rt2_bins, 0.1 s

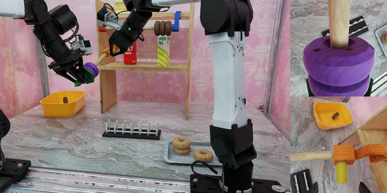R 338 50 303, 52 59 -62, 85 -29 45, 52. L 219 139 212, 30 -42 -85, -42 -86 28, 20. Camera -508 -185 358, 96 15 -25, 16 -99 0

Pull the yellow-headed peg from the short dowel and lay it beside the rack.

0 129 130 126 127 128 128 115 128 128 128 128 128 128 234
